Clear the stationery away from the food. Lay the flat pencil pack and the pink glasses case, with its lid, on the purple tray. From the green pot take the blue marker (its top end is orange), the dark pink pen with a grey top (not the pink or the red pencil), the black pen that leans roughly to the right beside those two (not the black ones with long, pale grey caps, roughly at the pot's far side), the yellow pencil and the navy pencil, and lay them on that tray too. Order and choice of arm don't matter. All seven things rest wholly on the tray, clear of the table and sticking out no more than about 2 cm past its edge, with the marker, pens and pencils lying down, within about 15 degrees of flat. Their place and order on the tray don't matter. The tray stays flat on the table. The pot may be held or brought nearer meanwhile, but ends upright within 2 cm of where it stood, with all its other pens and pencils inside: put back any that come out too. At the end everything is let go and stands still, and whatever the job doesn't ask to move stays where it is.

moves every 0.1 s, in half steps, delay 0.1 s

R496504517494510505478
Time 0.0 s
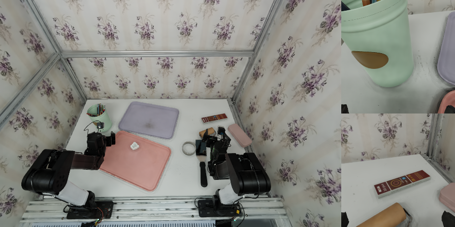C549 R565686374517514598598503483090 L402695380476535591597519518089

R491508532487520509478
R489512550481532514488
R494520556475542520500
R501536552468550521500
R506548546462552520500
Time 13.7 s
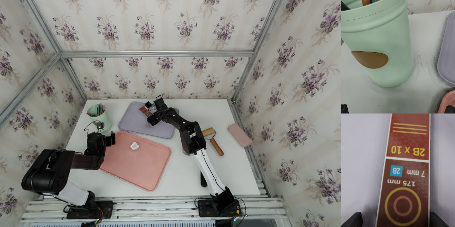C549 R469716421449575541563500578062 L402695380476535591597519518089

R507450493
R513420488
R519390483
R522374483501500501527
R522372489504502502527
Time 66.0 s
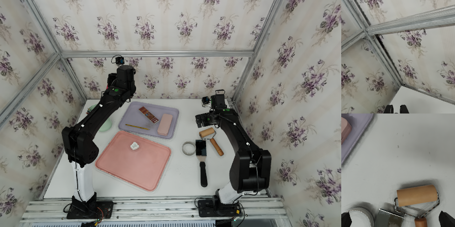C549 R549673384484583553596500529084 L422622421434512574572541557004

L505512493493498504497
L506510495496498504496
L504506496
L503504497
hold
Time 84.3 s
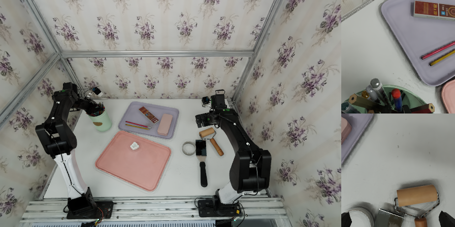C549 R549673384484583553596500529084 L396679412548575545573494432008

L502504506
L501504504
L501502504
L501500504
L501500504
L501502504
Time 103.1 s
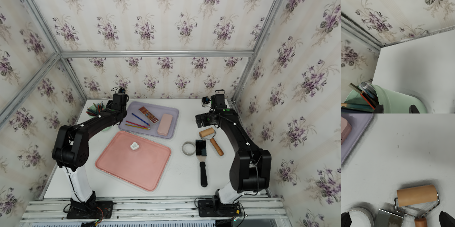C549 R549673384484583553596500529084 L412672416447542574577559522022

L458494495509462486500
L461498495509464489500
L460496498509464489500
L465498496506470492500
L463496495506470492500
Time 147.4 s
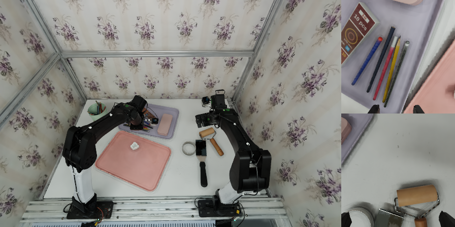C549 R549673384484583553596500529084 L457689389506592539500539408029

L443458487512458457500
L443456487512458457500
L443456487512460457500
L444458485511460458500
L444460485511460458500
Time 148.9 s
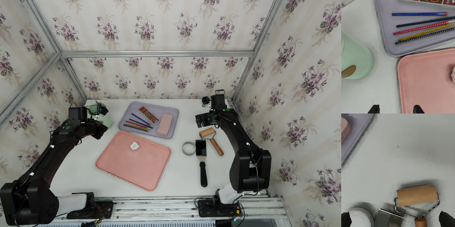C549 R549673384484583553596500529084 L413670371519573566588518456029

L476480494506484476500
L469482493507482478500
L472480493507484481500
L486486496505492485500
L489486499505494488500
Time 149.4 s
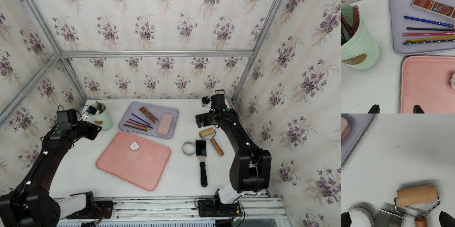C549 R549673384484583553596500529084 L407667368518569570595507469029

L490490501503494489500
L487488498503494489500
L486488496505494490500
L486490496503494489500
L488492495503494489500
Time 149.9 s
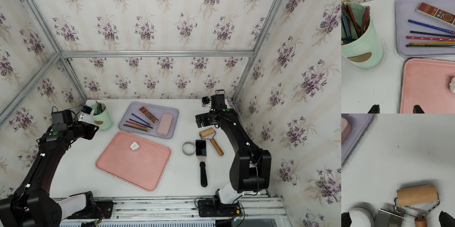C549 R549673384484583553596500529084 L404665368518567572596503473029

L493494498503496492500
L497496500503498495500
L501496501
L500496503
L500496503
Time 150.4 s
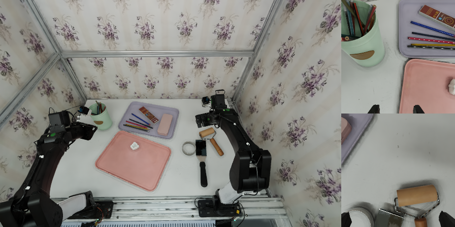C549 R549673384484583553596500529084 L403664367517566573597500477029

L500496503
L500496503
L498496504
L498496504
L498496504
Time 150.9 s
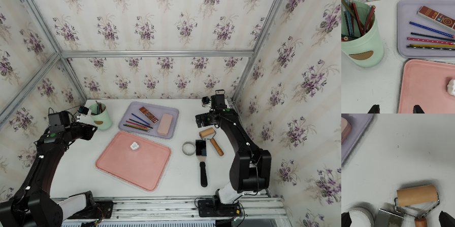C549 R549673384484583553596500529084 L403664367518565574597499477029

hold
hold
hold
hold
hold
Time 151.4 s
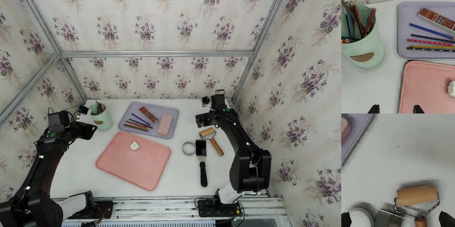C549 R549673384484583553596500529084 L403664367519564574597499477029

hold
hold
hold
hold
hold
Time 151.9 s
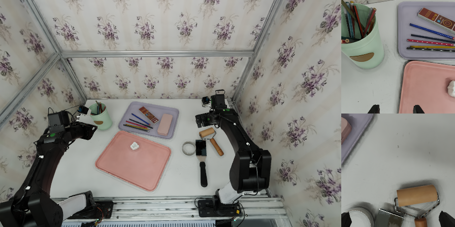C549 R549673384484583553596500529084 L403664367519564574597499477029

hold
hold
hold
hold
hold
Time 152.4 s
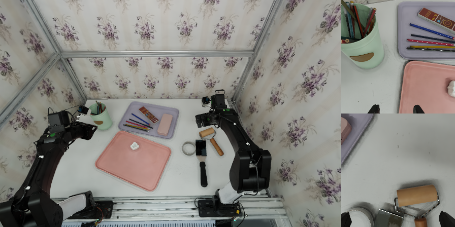C549 R549673384484583553596500529084 L403664367519564574597499477029

done
